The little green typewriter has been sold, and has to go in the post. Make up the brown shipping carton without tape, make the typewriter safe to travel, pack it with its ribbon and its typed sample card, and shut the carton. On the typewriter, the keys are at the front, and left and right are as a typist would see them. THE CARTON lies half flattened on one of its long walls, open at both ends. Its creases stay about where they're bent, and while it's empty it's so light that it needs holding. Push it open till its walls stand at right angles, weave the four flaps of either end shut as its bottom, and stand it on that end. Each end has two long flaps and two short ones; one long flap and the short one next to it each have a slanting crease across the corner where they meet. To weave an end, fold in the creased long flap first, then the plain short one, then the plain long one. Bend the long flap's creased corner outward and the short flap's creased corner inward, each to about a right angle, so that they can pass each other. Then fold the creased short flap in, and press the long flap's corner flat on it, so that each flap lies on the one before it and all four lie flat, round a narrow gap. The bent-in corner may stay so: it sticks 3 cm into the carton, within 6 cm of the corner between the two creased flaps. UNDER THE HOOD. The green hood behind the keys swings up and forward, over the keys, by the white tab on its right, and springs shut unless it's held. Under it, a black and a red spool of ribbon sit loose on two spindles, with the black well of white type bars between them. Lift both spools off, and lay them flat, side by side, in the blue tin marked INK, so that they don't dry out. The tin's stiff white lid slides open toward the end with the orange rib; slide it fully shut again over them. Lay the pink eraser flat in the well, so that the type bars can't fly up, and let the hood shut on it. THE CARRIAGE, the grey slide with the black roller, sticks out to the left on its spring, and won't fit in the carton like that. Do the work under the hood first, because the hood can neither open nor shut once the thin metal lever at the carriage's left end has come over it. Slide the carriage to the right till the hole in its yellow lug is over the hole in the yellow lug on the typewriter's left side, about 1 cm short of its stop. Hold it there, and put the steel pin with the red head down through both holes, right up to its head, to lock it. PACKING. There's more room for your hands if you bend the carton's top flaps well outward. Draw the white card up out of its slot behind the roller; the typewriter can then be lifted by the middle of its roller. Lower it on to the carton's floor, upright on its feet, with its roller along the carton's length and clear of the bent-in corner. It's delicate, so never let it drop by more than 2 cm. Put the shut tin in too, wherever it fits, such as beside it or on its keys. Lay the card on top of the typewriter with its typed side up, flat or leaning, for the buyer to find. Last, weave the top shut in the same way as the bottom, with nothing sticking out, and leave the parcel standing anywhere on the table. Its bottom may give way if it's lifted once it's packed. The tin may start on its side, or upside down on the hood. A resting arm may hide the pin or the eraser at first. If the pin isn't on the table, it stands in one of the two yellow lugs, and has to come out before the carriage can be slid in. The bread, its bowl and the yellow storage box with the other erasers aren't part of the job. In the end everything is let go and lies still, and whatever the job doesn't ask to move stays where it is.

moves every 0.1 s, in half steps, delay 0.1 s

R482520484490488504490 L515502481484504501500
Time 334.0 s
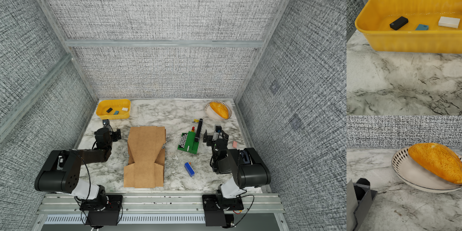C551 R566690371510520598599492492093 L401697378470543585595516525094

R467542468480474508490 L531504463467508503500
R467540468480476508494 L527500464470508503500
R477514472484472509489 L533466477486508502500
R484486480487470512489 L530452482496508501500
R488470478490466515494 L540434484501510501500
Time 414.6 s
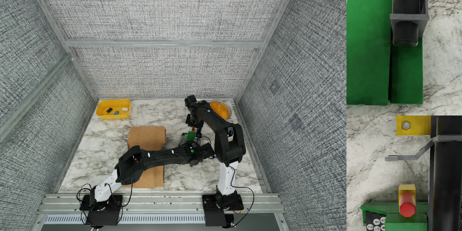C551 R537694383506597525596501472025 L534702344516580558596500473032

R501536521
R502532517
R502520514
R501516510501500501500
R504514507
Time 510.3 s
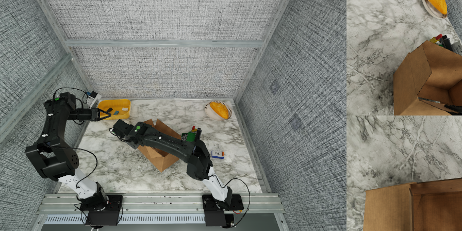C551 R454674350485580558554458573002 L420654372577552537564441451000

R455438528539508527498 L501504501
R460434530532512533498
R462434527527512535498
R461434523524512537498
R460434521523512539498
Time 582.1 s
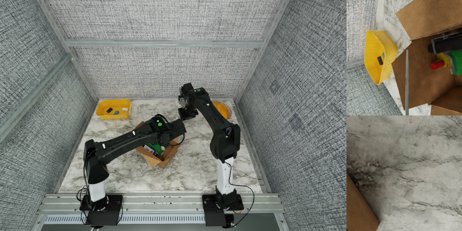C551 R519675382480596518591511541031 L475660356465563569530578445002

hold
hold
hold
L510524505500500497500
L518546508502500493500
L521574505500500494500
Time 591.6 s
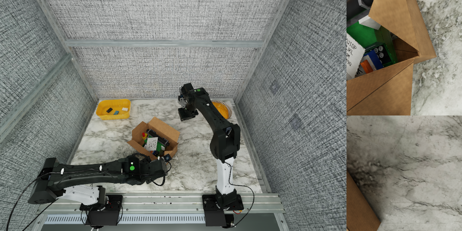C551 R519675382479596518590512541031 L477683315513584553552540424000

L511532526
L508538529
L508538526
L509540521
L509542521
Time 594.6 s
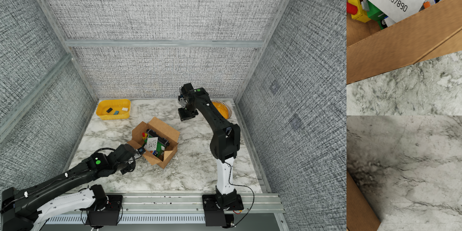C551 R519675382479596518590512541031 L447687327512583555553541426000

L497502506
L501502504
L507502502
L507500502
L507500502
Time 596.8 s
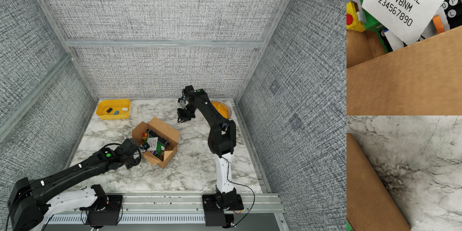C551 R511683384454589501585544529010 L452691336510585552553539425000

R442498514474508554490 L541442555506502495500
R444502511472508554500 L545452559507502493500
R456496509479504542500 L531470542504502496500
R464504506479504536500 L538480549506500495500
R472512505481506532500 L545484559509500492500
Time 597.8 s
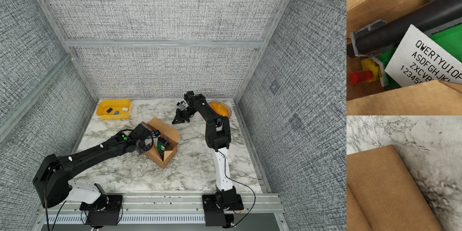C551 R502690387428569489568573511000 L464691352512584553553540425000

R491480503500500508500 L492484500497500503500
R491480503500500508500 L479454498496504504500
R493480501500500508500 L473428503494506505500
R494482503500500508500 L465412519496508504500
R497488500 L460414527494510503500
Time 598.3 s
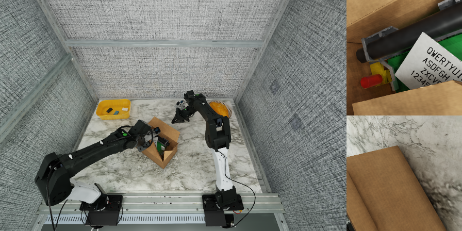C551 R501689387426567489566574511000 L462683356511584553553540425000

R500492500 L461442517493510504500
L460456521493510504500
L462462530497510503500
L462456544500508500500
L457476557503504497500
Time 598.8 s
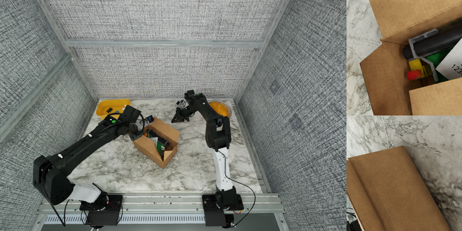C551 R501688387425565489565576511000 L454671365513583554552540425000

L457498560503504497500
L466512549
L472526549504504499500
L476534550506502497500
L489550541506500497500
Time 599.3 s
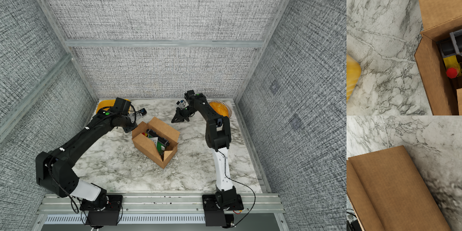C551 R501688387425565489565576511000 L445673375512582555554541426000

L501566530
L516560499499498501500
L519544477496496501500
L536518469
L545504469504494499500
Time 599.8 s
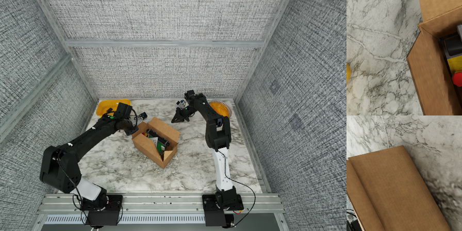C551 R501688387425565489565576511000 L446685374511584553553540425000

L549498473507494496500
L549500473510494493500
L543514479509494495500
L539528480506496495500
L530538482503498497500
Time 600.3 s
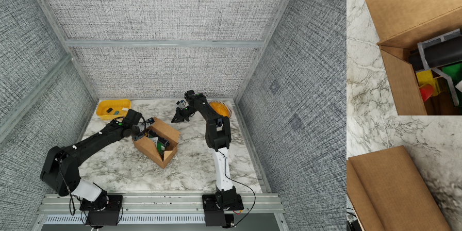C551 R501688387425565489565576511000 L456688369511583555553542426000

L520542484499498499500
L510538485
L505536485493498501500
L493512484490498501500
L483490485489498502500
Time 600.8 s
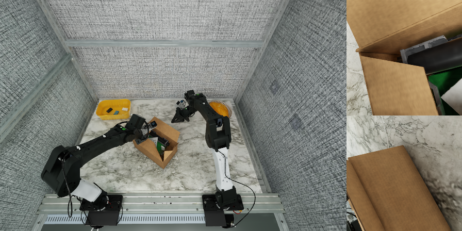C551 R501688387425565489565576511000 L458691368512581557553543427000

L478478494492494500500
L476468504496494498500
L457470516499486496500
L450474520502484496500
L457478516502486496500
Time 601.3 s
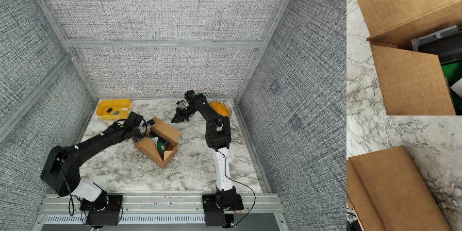C551 R501688387425565489565576511000 L452690370508583555557541429000

L464480512503488497500
L470482509500490497500
L470482509500490497500
L471482508503490497500
L479482506503492497500
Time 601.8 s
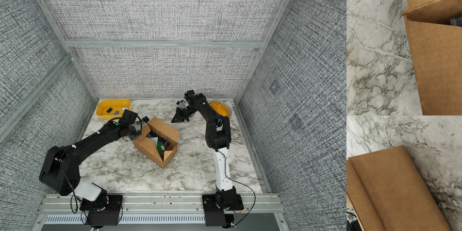C551 R501688387425565489565576511000 L445690372504583555562541433000

L481482507503494497500
L481482507503494497500
L480484508503494497500
L483484505503494497500
L490484504
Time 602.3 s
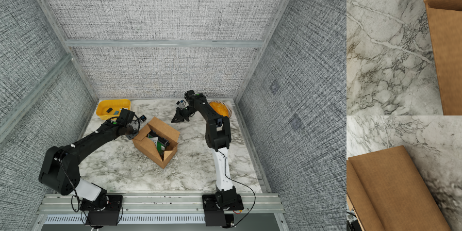C551 R501688387425565489565576511000 L441690373502583555565541436000

L496484501
L499484501
L499484501
L499484501
L499484501
L499484501
L500486500
L500490500
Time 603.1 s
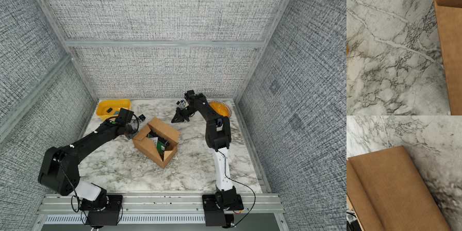C551 R501688387425566489565575511000 L441688373502583556565541437000

L500494500
hold
hold
hold
hold
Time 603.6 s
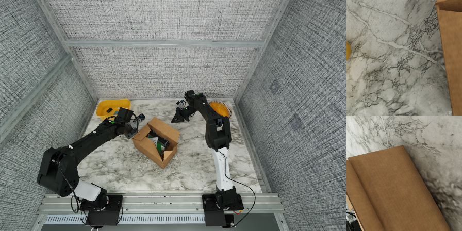C551 R501688387425566489565575511000 L441687373502583556566541437000

R483494500506500500500 L509496480499512487500
R466486499513500502500 L519488462499522473500
R455494487513500502500 L513480435500530465500
R448496477510498502500 L508480421500534459500
R449488460503498500500 L507482417498536458500
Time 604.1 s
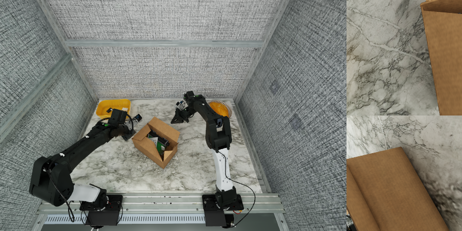C551 R499689385426566490565575511000 L440683366519580557567531433000

R456482453499498499500 L508484415498538458500
R459466454500502500500 L514486413497540456500
R459448459 L515488408497542456500
R450446456507502504500 L515486406498542455500
R443452452507502504500 L517484404497544453500
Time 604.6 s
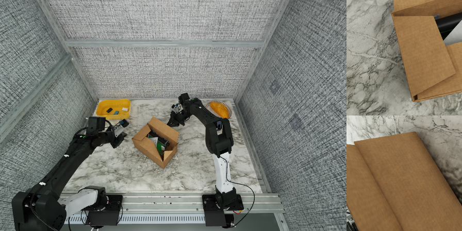C551 R492685377426567490566574511000 L437675353548568555563516424000

R439472447507500504500 L517480404500544453500
R439484450507500504500 L518474403501544452500
R443506457507500507500 L505480424501532460500
R447520459507500507500 L493484449501520466500
R457534463503498506500 L498494469499516476500
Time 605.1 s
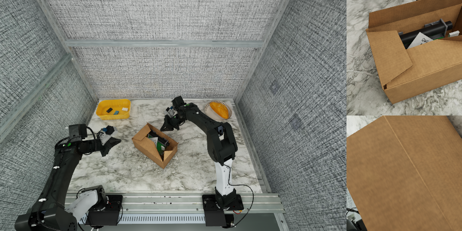C551 R484684367426566491565575513000 L433669341568553550556505418000

R467544468499496501500 L509498480498514483500
R475538477 L516498485500514489500
R482532478496496498500 L514498489500512492500
R485526481 L513498490500510494500
R485522481 L513500493500508494500
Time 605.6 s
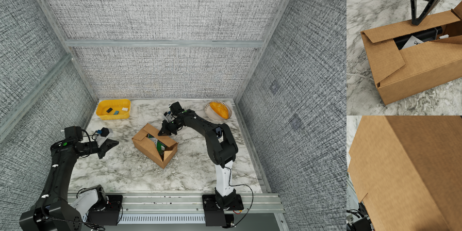C551 R482689364425566491565575513000 L433669339573550547554502416000

R498500483493498496500 L509500495500506494500
R509480486492498494500 L506502497
R528460474493494487500 L506504497
R542442466498488480500 L501504499
R552432456505482476500 L501504499
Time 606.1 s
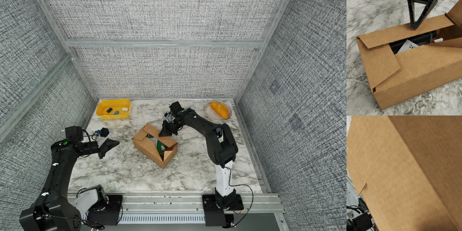C551 R484686361429569486568572511000 L434669339575548546552501414000

R562428449509478475500 L501504499
R567434443508478473500 L500504500
R572444440511476471500 L500504500
R575450440512474469500 L499504499
R569456445514474471500 L499504499
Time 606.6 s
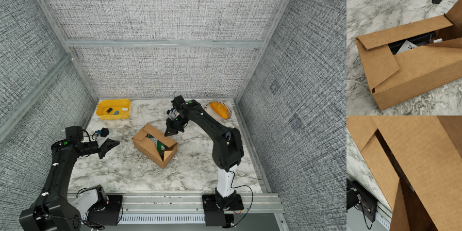C551 R494674353442580484576560525000 L434669339575547546551501414000

R572470443515472469500 L499504499
R575486437515470466500
R567496443512474469500
R562514447515474472500
R559528455518474472500
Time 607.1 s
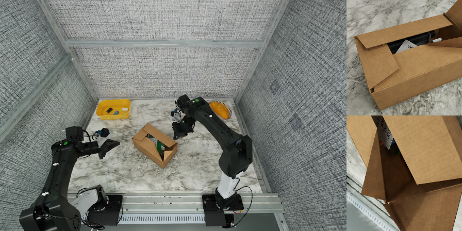C551 R507669344458590485580544541000 L434669339575548545551500414000

R548544458516476476500
R534550466515480481500
R506562486510486488500
R484572504506492492500
R470552512500494494500
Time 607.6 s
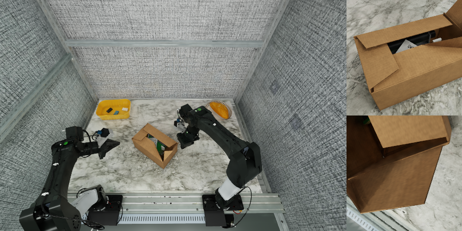C551 R514679336470594486580533550000 L434669339575548545551500414000

R463532510495496491500
R450512523495498494500
R440494535
R431494546503502500500
R428504552504502502500
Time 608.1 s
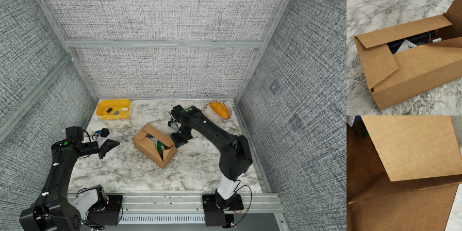C551 R504680342472595485579532552000 L434669339575548545551500414000

R447514534
R452534528
R455550526
R458558523499498499500
R464562520
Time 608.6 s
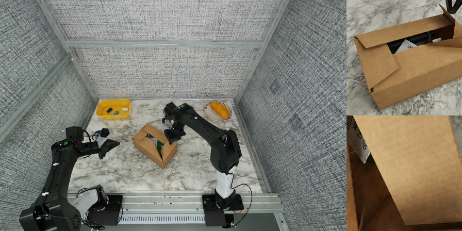C551 R497685347472595485580532551000 L434669339575548545551500414000

R476548512499498499500
R483540505497498497500
R492510494
R498482486
R489462477500494497500
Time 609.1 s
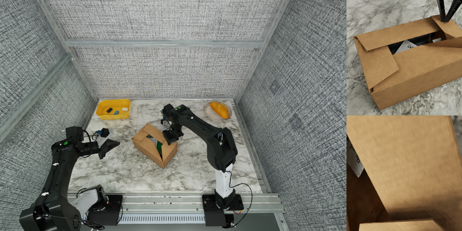C551 R496688348472595484580532551000 L434669339575548545551500414000

R480444473506490500500
R460436461513482502500
R449434452517478503500
R455442458517480503500
R446454460520478506500
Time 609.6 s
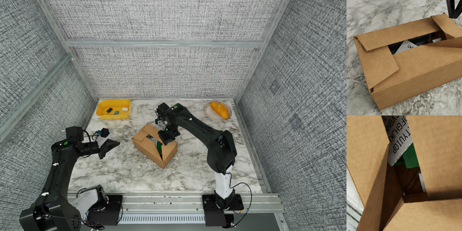C551 R489678341472595487573529562000 L434669339575548545551500414000

R443468463521478508500
R437476466522478509500
R448478477518484510500
R461486482515486508500
R469492482513488507500
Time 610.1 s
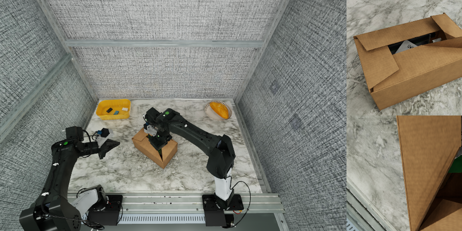C551 R480675334471595491563526573000 L434669339575548545551500414000

R471498478511488506500
R473500471510488505500
R477500475507488504500
R479500481506490503500
R482500484506492503500
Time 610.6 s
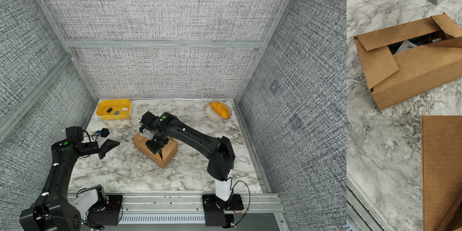C551 R477676330470595493559524577000 L434669339575548545551500414000

R484502483506492503500
R482504481506490503500
R485502484506492503500
R486496488506494503500
R490496493506496503500
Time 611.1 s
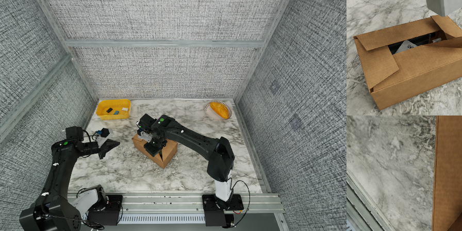C551 R475677328470595492556524579000 L434669339575548545551500414000

R492494494506496503500
R492494494504496502500
R493494493
R495494494
R496494498
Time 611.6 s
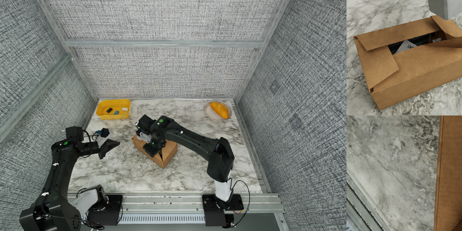C551 R474677327470595493555523580000 L434669339575548545551500414000

R499496501
hold
hold
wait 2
R499502496497484500500
R499504493496468498500
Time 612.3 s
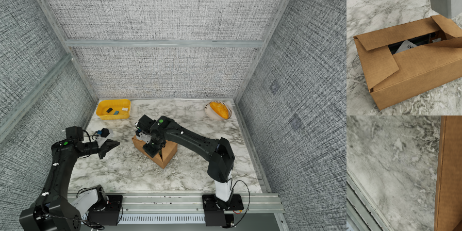C551 R474677327470595494554522581000 L434669339575548545551500414000

R497504494494456500500
R496510496493448498500
R493526498492448497500
R493538504493452496500
R494548514496466501500
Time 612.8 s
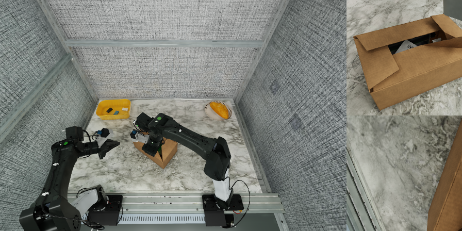C551 R472675327471595488527521594000 L434669339575548545551500414000

R494552520500480506500
R522558515493488501500
R551560507489492494500
R566534515490494495500
R573510522492496500500
